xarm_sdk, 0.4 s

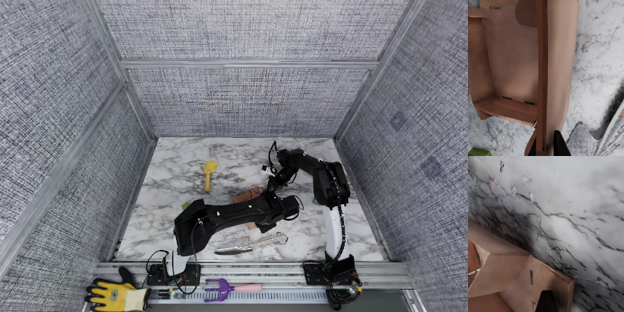R 351 -98 17, -31 56 -77, 38 -67 -64, 0. L 188 -28 96, 31 10 -94, -82 -47 -32, 9. Camera -124 72 881, 64 0 -77, 0 -100 0
right.set_servo_cartesian([351.3, -97.9, 16.5, -140.5, -0.2, 28.9])
right.set_gripper_position(0)
left.set_servo_cartesian([187.5, -27.6, 95.7, -161.2, -3.6, -61.8])
left.set_gripper_position(81)

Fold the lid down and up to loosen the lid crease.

right.set_servo_cartesian([349.8, -102.2, 10.7, -142.0, 1.3, 29.0])
left.set_servo_cartesian([186.9, -58.1, 106.5, -167.1, -10.4, -63.7])
left.set_gripper_position(0)
